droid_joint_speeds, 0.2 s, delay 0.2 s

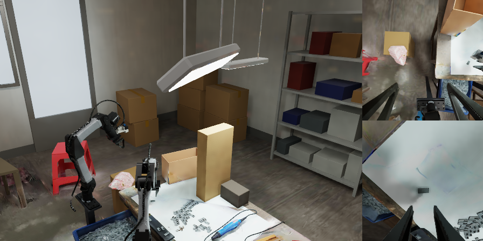R joints 48 127 106 -66 -1 -7, 297 20 56, 4 6 -100, 81 -58 0, 40. L joints 12 77 97 -83 6 12, 276 354 296, 46 0 -89, -2 -100 -1, 93. Camera -526 -1172 1089, 62 70 -35, 75 -67 0

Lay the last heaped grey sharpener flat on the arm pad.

[0.00, 0.34, 0.47, -0.38, 0.03, 0.00, 0.57, 0.00, 0.00, 0.00, 0.00, 0.00, 0.00, 0.00]
